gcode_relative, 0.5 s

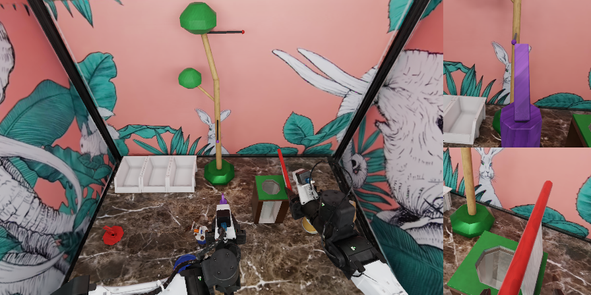R 349 -200 298, 92 25 -31, 31 -94 17, 41. L 263 17 323, 100 4 2, 4 -100 4, 18. Camera -48 15 882, 70 1 -71, 0 -100 -1

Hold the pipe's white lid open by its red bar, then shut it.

T1 G91 G1 X0.0 Y0.0 Z0.0 A0.0 B0.0 C0.0 S40.3
T2 G91 G1 X0.5 Y-11.1 Z-0.6 A0.2 B-0.2 C0.1 S0.0
